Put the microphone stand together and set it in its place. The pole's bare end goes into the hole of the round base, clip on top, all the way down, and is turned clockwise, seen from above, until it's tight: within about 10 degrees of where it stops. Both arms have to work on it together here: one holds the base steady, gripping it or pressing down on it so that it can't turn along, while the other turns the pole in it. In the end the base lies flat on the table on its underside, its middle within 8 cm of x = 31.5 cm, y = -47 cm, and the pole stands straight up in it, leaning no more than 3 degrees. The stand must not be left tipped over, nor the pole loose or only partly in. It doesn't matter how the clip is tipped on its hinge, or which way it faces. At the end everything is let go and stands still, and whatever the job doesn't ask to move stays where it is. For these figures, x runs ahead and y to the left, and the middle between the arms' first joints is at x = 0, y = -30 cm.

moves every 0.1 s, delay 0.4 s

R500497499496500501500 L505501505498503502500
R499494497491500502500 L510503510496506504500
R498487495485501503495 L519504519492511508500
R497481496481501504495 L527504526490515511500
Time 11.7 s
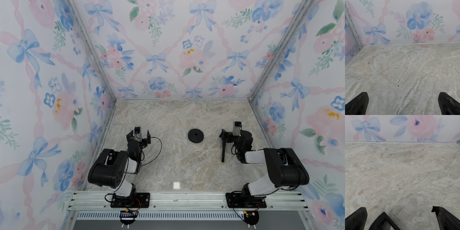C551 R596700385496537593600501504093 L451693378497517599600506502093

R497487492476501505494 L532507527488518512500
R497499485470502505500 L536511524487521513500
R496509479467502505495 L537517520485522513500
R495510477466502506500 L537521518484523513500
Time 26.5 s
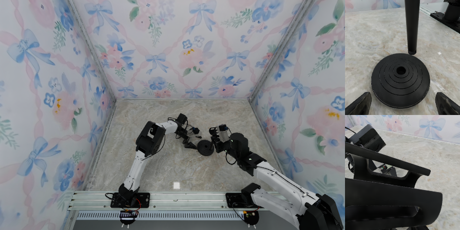C551 R559681359459547578590506543023 L546711363584539462461496408085

R493482509514499505490
R495479509513500505490
R496481508511500504490
R497485506509500503490
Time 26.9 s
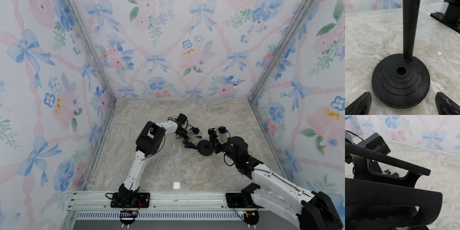C551 R557681360455537581588503547023 L546711364584539462461496408085

R498488506508500503490
R498488506508500503490
R498488506508500503490
R498489505508500502490
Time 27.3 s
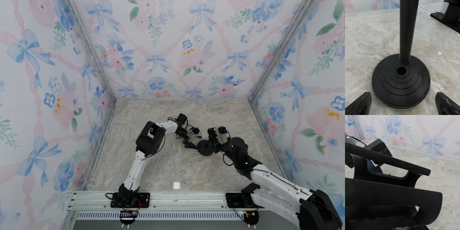C551 R556679361454532583588503548023 L546711364584539462461496408085

R498489505507500502490
R498489505507500502490
R498487505507500503490
R498487505507500503490
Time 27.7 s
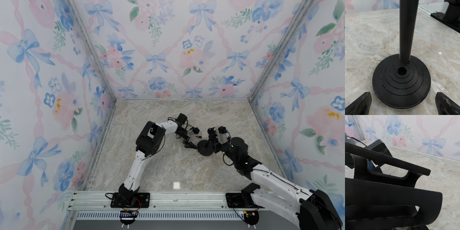C551 R556679361454532583588503548023 L546710364584539463461496408085

R498487505507500503490
R498487505507500503490
R498487505507500503490
R498488505506500503490
R498489504505500503490
R498491503504500502490
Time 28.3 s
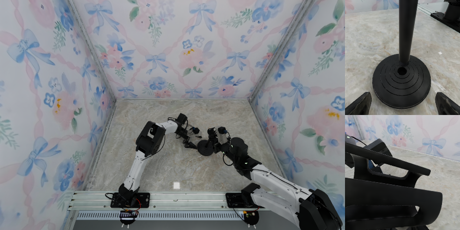C551 R556679361454531583588502548023 L546710364584539463461497408085

R499492502504500502490
R499493502503500501490
R499494501503500501490
R499494501
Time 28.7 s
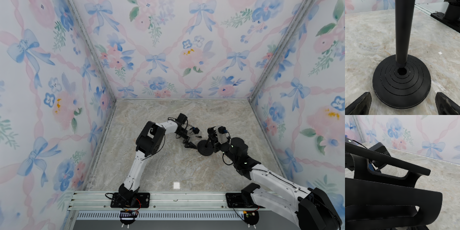C551 R556677361454528584588502548023 L546710364584539463461497408085

R500494501
R500494502
R500494501
R499502502500500500490
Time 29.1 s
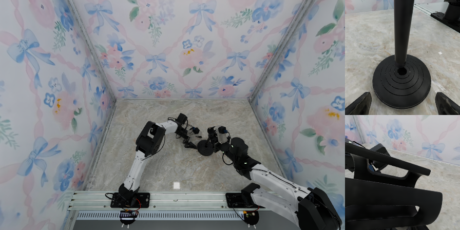C551 R556677362454528584588501548023 L546710364584539463461497408085

R498509502498500499490
R499510502
R499510502497500499490
R499507502498500499490
R499505503
R499503503499500499490
R499503502
R498503502499500499490
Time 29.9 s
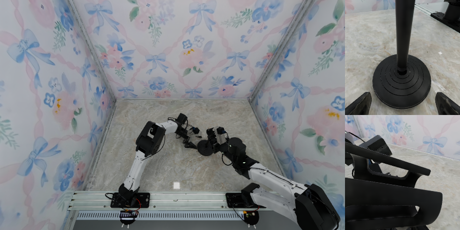C551 R556682362454533582588501548023 L546710364584539463461497408085

R499506502
R499508502498500499490
R500506501
R500503501
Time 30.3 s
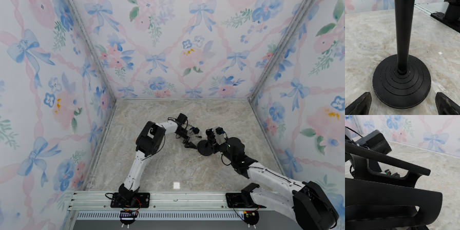C551 R555684362455535582588501548023 L546710364584539463461497408085

R500502500
R500502500
R500502500
R500502500
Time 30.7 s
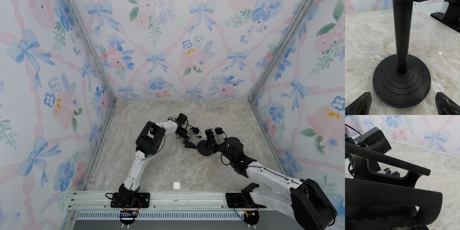C551 R555685363455536582588501548023 L546710364584539463461497408085

R500502500
R500502500
R500502500
R500502500
R500502500
R500502500
R500502500
R500502500
R500502500
R500502500
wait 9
R500502500499500499529
R500501500499500499529
R500501500499500500524
R500494501
R499492502503500502500
